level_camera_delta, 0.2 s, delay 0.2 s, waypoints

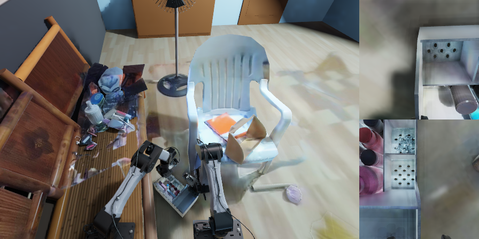R 81 1098 372, -31 91 28, 67 0 74, 40. L -104 1136 463, -8 99 -9, 71 -1 -70, 3. Camera 1222, 0 76 65, 100 0 0

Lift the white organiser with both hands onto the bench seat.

R496513507500504499501 L500500500499500499497
